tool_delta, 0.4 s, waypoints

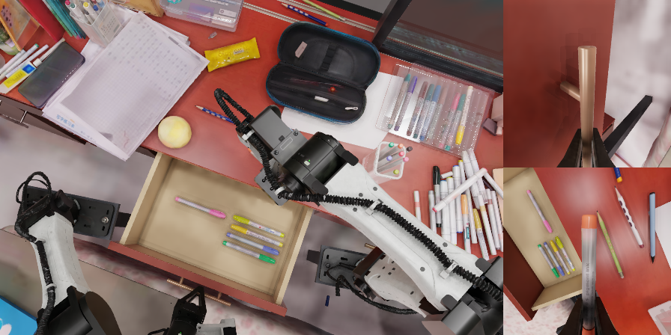R 51 733 114, -13 99 9, 71 2 71, 11. L -123 959 -131, 24 71 67, -25 71 -66, 9. Camera 1027, 0 99 17, 100 0 0

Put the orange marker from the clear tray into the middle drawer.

R551368573504502457489 L500500500500500500491
